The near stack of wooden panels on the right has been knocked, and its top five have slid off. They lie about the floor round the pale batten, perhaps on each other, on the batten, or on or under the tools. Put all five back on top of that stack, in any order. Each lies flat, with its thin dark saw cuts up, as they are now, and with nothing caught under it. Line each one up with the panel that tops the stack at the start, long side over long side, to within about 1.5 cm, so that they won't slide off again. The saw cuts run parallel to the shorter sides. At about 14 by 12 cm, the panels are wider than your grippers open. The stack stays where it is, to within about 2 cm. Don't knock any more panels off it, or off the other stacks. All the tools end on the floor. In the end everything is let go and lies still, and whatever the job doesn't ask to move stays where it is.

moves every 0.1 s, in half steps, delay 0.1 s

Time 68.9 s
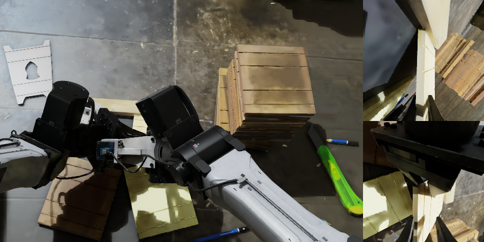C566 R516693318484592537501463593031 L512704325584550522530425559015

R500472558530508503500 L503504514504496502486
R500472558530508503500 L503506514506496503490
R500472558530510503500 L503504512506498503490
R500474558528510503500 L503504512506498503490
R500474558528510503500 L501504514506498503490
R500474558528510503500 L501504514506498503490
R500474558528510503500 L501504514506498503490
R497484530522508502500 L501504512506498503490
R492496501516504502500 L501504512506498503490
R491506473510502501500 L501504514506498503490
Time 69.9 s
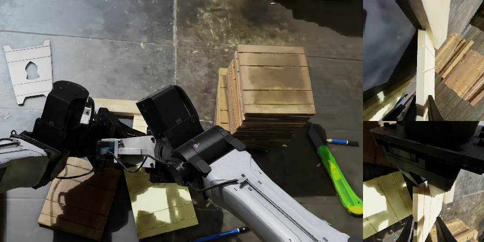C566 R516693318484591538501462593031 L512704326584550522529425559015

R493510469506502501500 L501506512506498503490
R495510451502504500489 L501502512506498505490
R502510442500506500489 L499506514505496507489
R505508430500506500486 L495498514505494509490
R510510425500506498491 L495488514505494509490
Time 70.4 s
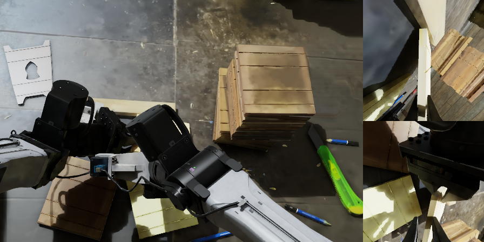C566 R514693312483589541500458591018 L513702325586547520528424558011

R513516427496506496494 L493470511503492510491
R519516436496508496500 L490464499495492512493
R542494460494522497500 L487440509499490508493
R565472476490536499500 L486424519502492502493
R580464488488544499500 L482416534510488499493
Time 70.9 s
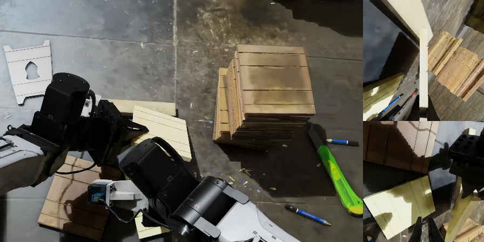C566 R515692301482590541504459591010 L512694328582550526529423556008

R583462492488548501500 L477418546512486499493
R569474489488540501500 L478432542512488499493
R570482485486538501500 L479430546514488499493
R570482485486540503500 L483424549518488498493
R560482486490536503500 L485426545520488498493
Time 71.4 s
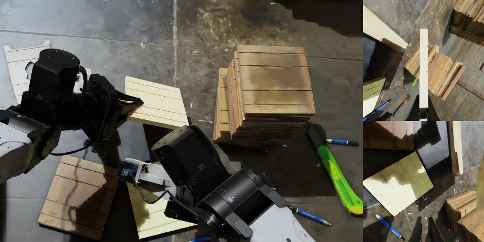C566 R528685302492592539529465589010 L508684337579548538525418552008

R556480482489536505500 L489416549524488496493
R556480480489536507500 L491410551528488497493
R554482481489534507500 L493412550526490497493
R552482481489536507500 L499406552531490495493
R550482479489536509500 L505400553533492495493
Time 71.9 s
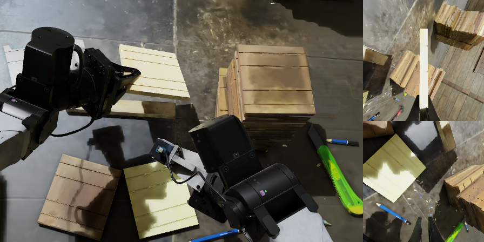C566 R538681302496593537549469582010 L507674346576543548522413544008

R544486480491534507500 L507406547531492495493
R544484478491536509500 L518402546535494495493
R543484476491536509500 L528406545534496497493
R540486478493534509500 L530416539530498497493
R538486478493534509504 L547418535532500497493
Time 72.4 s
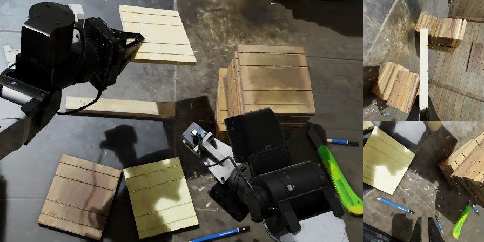C566 R548678301501594534569475568010 L509658356573533560519406528008

R539486476493536509500 L556422528530500497493
R534488479493534509500 L552430523528500497493
R532488479495536510505 L561430516529502495493
R532488479495538512505 L567430513527502495493
R528490481497534510500 L565438511525502494493
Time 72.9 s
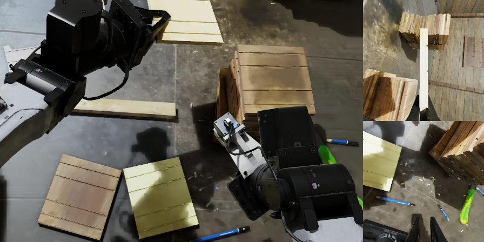C566 R555675299503595531584481551018 L519649359574525563520403515008

R528490483497536510500 L574442501523504494493
R528490483497538512500 L577448494520506496493
R526490484497534510500 L569454495519504496493
R527492487497536512508 L572460485517506496493
R525496488497538512508 L574468479515506495493
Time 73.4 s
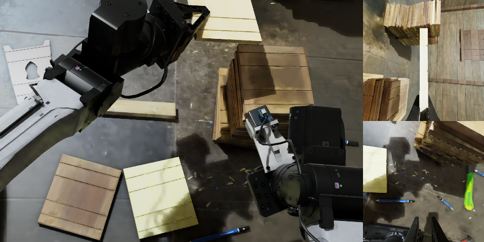C566 R562673298505595531594485531022 L534645357577520561520402506008

R523498488497534510500 L566472482513506495493
R523498492499536510500 L571478475510506497493
R525498494499538512500 L571484471508506497493
R525498494499536510500 L563484474508506497493
R526500499499538510505 L563494468506508499493
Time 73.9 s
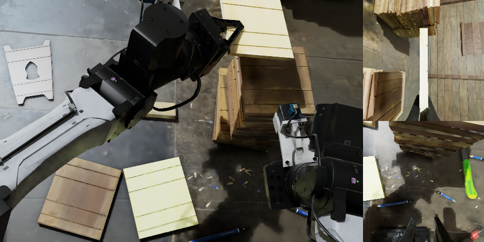C566 R568673298507596529599491507025 L548646351579520557522403503008

R526502503501540510505 L558502468504506498493
R522502504501536510500 L547500477
R523504508503536508500 L541504476502504498493
R521502510505534507500 L532502483
R523504512505532507500 L527502487502502496493
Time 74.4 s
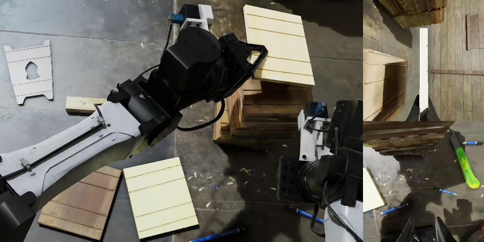C566 R572674299508596526599495488030 L556651345581523554525403504008

R519502512504528504500 L523500488
R517506512504524504500 L519500492
R513506511504522502500 L513498495
R515506512504522502500 L508500497502502496493
R513510509504522502500 L508502497
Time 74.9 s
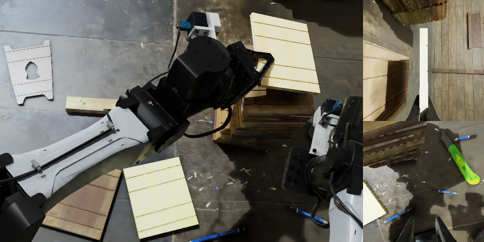C566 R576675301509596527596499473030 L559653343581523554526403503008

R515512508502522502500 L509508495
R515514508502520502500 L509512495
R512514503500516502500 L509510495
R506512499500512500500 L509506495
R502510496500508500500 L507502495
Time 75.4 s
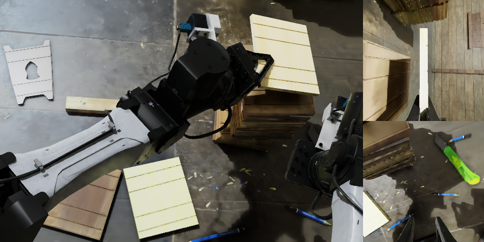C566 R578676304510596528593501465030 L559654343581524554526404504008

R501510492498506500500 L507500495
R501510492 L507500495
R499510490 L507500495
R499510492 L507500495
R499506494 L504500498
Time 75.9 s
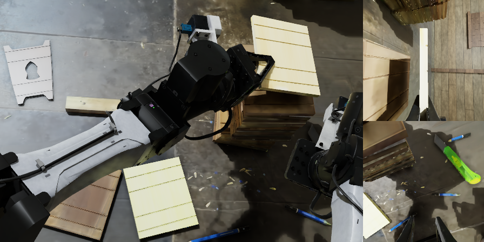C566 R578677304510596527593501462030 L560654343581523553525403503008

R500502496
hold
hold
hold
hold
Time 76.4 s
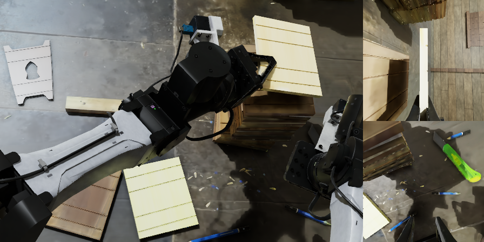C566 R578677303511596527592501461030 L560654343582522553525403502008

hold
L499506494
L497512488500500498493
L496516481
L498510478504500496493
L500502484505500494493
L499498494507500493493
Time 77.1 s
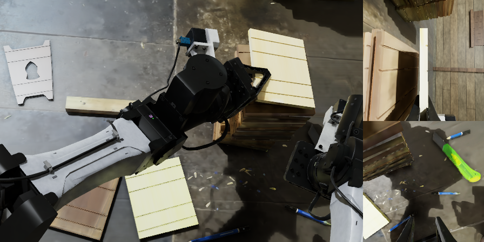C566 R578677303511596527592501461030 L560662339582524552526404503008

L498496500507498493493
L498500502505498492493
L500504504504498496493
L500508504502498496493
L500512504503498494493
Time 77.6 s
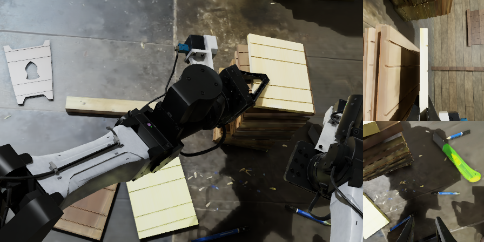C566 R578677303511596527592501461030 L560663339582521552524403501008

L498510502
L498510502501498492493
L498508504501498488493
L498506504499498490493
L498504504499498494493
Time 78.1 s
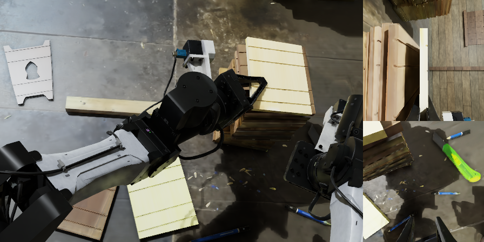C566 R578677303511596527592501461030 L560665339583516553519402500008

hold
hold
L502490502499500508538
L504478502498500516538
L506478503499500528527
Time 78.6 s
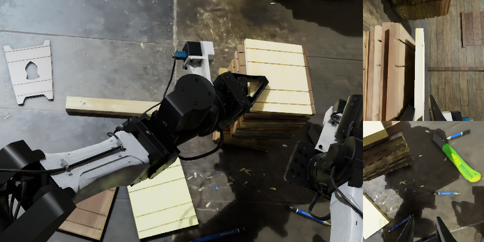C566 R578677303511596527592501461030 L561662340584513553517401498043

L500506500493498548500
L496508496495498554500
L493504491496498558500
L483502490499500552500
L473502489499500546500
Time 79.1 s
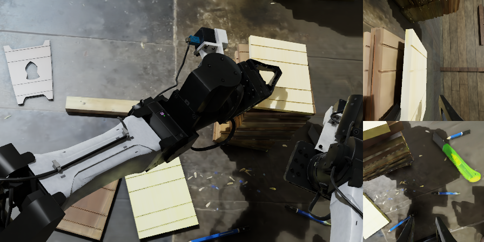C566 R578677303511596527592501461030 L563662341577535553540409501044

L459506490499498534500
L455500491498494524500
L457492492498494516500
L461492492499492512500
L461490492501492508500
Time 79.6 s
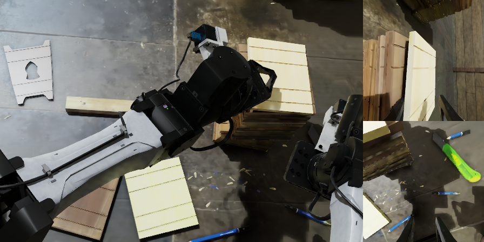C566 R578677303511596527592501461030 L559664340572544553551414503044

L460490494501490508500
L460490496499490506500
L464490498499490506500
L464490498499490506500
L468490499500490504500
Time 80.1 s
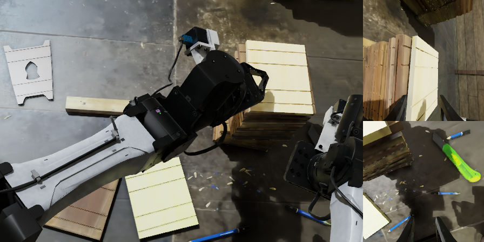C566 R578677303511596527592501461030 L555664339570545556552415504044

L472490499500492504500
L476490500498494504500
L480488500498496504500
L480488500
L480488498
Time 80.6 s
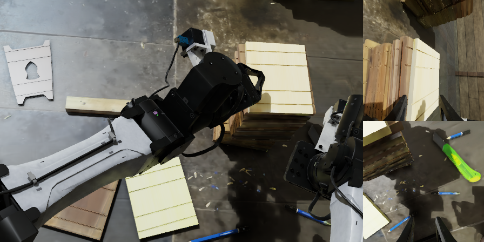C566 R578677303511596527592501461030 L554664339568545557552415505044

L482488498
L488490499
L494498499
L498506500
L500506500
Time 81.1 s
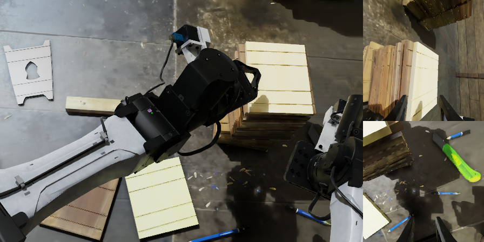C566 R578677303511596527592501461030 L552662339567547558553416506044

hold
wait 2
L492496501502496498500
L482490500502492496500
L466474501503486492500
L458452502503482486500
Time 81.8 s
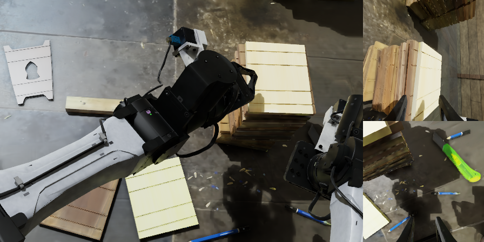C566 R578677303511596527592501461030 L550664338565548559554416508044

R484490500503486494500 L451458507499484488500
R468482503503470488500 L447480509495488491500
R454478501504458484500 L441518508486494499500
R450478497504452482500 L436550502478498504500
R453484489502452482500 L437564492472504503500
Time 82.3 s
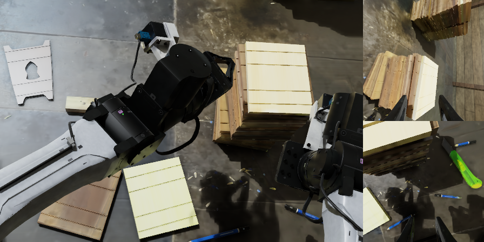C566 R573675304511594532597498475030 L539659341561546564549414515044

R455490487500452482500 L440564482468506501500
R455498483498450482500 L444562474466510495500
R457504486498450482500 L447560471467514493500
R457508484498450482500 L451558467465516488500
R459510486498450482500 L453556463465516486500
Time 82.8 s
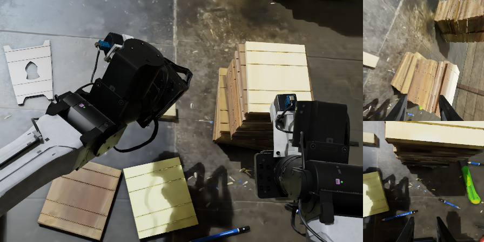C566 R562673303508592538599488510030 L522673340560559554549420533044

R459514488500450482500 L460552460468518483500
R459516490500450482500 L460548456468520481500
R459520492502448482500 L462544456470520477500
R458520498504448484500 L462540456473520473500
R458522498506450484507 L461538452477520470500
